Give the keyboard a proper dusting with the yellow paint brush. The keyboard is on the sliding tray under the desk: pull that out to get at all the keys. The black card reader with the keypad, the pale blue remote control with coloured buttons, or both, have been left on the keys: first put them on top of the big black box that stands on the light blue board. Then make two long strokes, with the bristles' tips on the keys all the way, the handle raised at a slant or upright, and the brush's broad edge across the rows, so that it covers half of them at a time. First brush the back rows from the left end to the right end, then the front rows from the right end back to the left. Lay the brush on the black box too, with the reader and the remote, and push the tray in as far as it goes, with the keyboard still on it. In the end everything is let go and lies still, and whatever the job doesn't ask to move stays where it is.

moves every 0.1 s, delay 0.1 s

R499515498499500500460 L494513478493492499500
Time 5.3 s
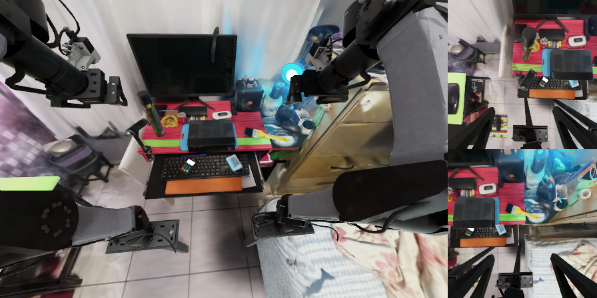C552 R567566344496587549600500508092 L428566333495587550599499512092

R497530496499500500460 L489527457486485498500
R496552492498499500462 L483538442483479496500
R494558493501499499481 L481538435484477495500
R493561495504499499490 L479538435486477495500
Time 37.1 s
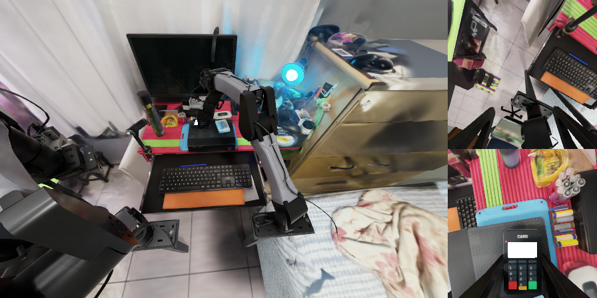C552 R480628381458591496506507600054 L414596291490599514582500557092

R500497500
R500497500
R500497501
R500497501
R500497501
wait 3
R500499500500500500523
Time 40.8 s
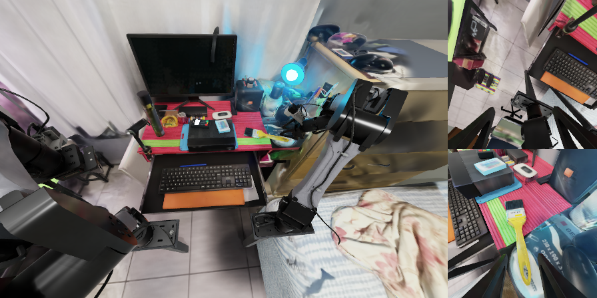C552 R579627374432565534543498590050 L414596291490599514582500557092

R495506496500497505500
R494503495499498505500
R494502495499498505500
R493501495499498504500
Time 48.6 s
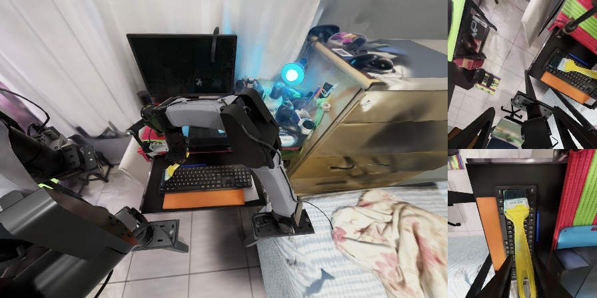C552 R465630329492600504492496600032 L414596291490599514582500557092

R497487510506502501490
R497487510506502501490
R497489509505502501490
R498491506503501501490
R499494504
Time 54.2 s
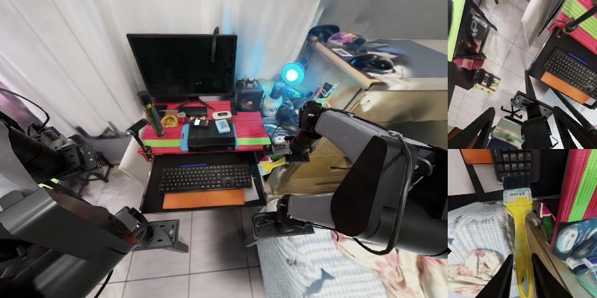C552 R574624330504599516497485599032 L414596291490599514582500557092

R496506490498499501490
R496506490498499502490
R496504492
R497502496
R498501499
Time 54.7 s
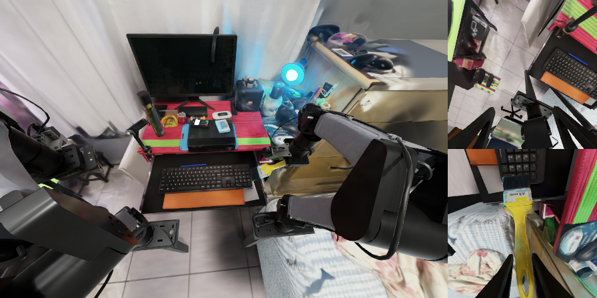C552 R573625327504599514497486599032 L414596291490599514582500557092

R498501499
hold
hold
hold
hold
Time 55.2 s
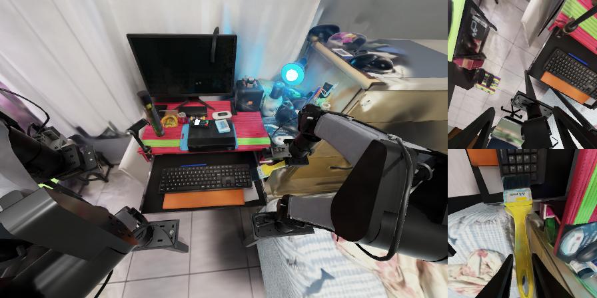C552 R573625327503599514497486599032 L414596291490599514582500557092

hold
hold
hold
hold
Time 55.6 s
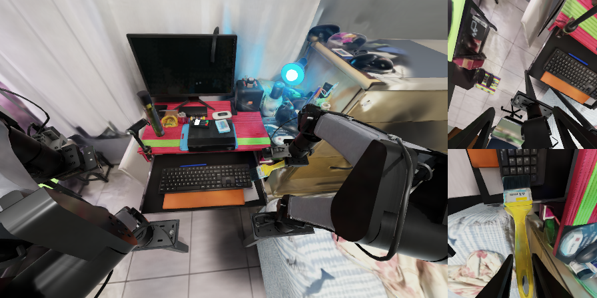C552 R572625327503599514496486599032 L414596291490599514582500557092

hold
R502512510501500499490 L498497502501499499500
R503523520502500498490 L497496505501498499500
R504529520501500498490 L497495505
R504529518 L497495504
R502523512502502497490 L498496502
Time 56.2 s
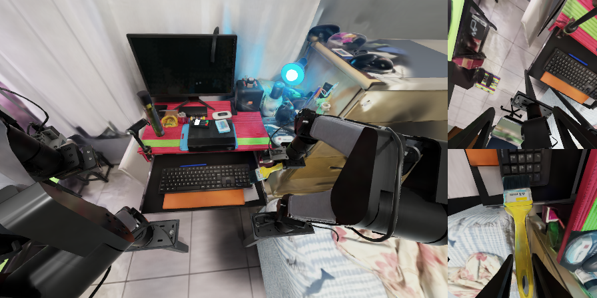C552 R572633328502599510496490599032 L413596291491599514581500558092

R499520506501504497490 L499496502
R485510500499505496490 L499497502
R471503494499506496490 L499497502
R459499500499507495490 L499497501
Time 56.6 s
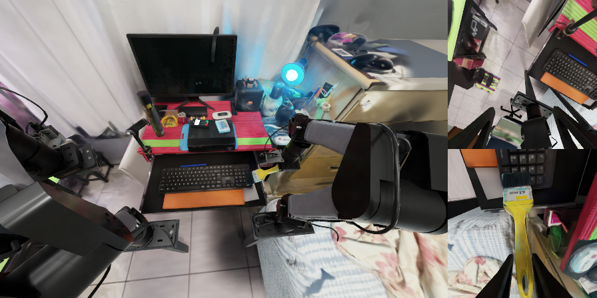C552 R566637327502600510494491599032 L413596292490599514581500558092

R456496505500509494490 L500498501
R456496507501510494490
R455496508502511494490
R455496508502511495490
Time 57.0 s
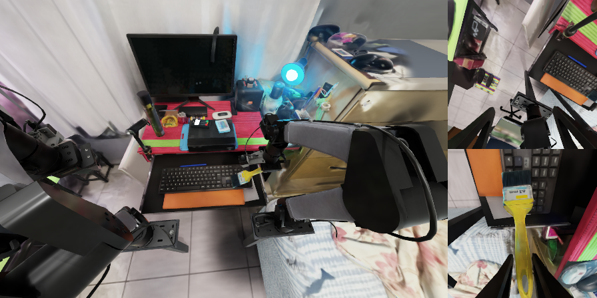C552 R551636326503600509491492599032 L412595292490598514581500559092

R454497506502511495490
R454497506503510494490
R453498505503510494490
R453498505503509494490
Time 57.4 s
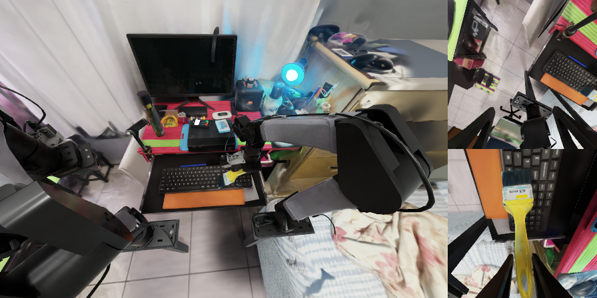C552 R531636324506600508491493599032 L412595292490598514581500559092

R453499504503509494490
R453500504503508493490
R454500503503508493490
R454501503503507493490
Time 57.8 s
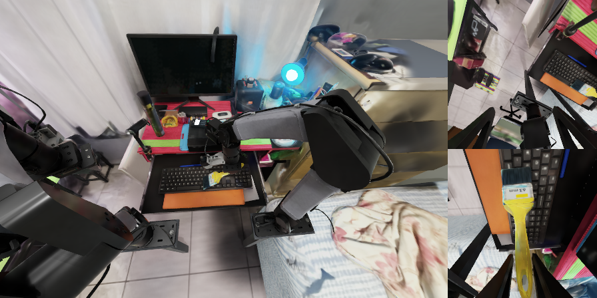C552 R514636323509599507492494599032 L412595292490599514581500559092

R455501502503507493490
R456501501503506492490
R456502501503506492490
R457502501503505491490
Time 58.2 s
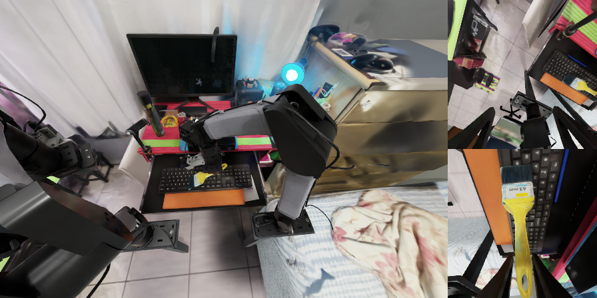C552 R500636322512599507493494600032 L412595292490599514581500559092

R458503500503505491490
R460503499503504490490
R462504498503504490490
R461505499503504490490
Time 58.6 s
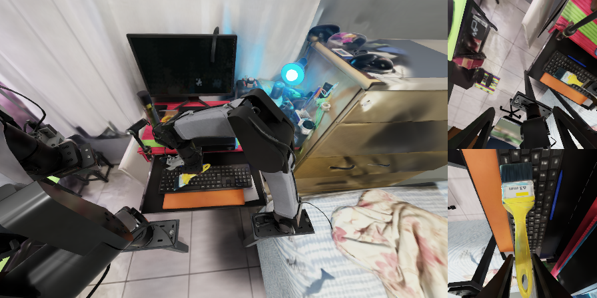C552 R481636321515599507493494600032 L413595292490599514581499559092

R459506499503504491490
R465501498503503493490
R473496495502503495490
R497483487500503496490 L498500501
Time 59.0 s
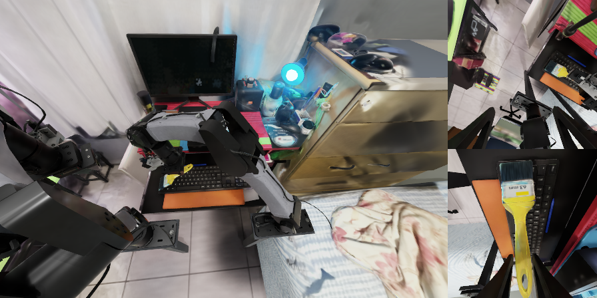C552 R467635320516598507493494600032 L413595292490599514581499559092

R514472482498503497490 L496499502501500502500
R509461492499501504490 L503508507503507506460
R495445503501500514490 L510517511504514511460
R497443521502499525490 L526529512504520511460
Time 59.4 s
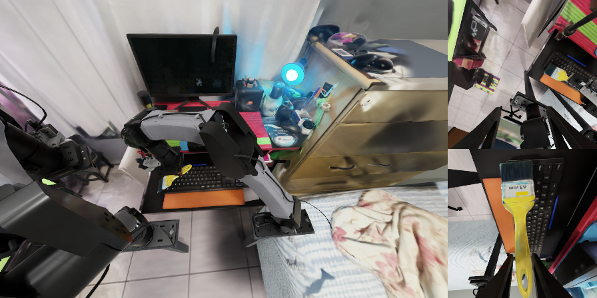C552 R468629316517598505493496600032 L414596293490598515583500556063

R509449534501498531490 L534534512504521512460
R528454546500498533490 L539537513504522511460
R533456553500498534490 L540539513504521510476
R530463554502496536490 L539537514506519509495
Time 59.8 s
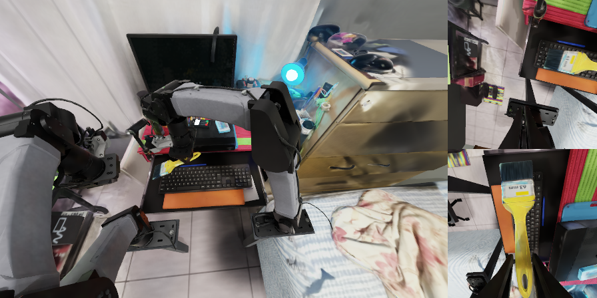C552 R480613326490600500498500600032 L433609296492597521597504523000

R528469551503493537490 L538536515507517508500
R532481551504493536490 L540536515508515506500
R535488553505493535490 L543538516507515505500
R538506554504495531490 L550539514509516503500
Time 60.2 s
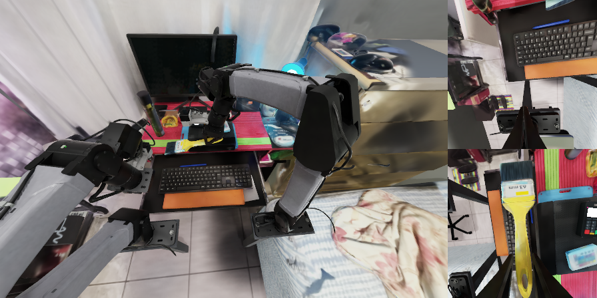C552 R496608340465593497501504600032 L448620296495597523600507494000

R538519553503496527490 L557539513510517501500
R528525546504496522490 L564542507510520499500
R519531540504496517490 L569543503511521498500
R510531526503497510490 L570545496511523497500
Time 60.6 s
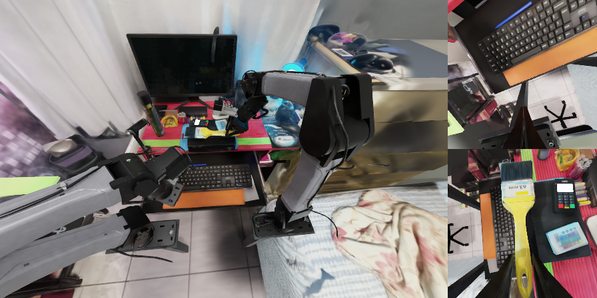C552 R513614355445584497505507600032 L468633294500597523592509462000

R504527517502497506490 L570545492510524496500
R499522510501498503490 L561543491508524498500
R498521507500499502490 L553541490507525501500
R497518506 L530543493506520504500
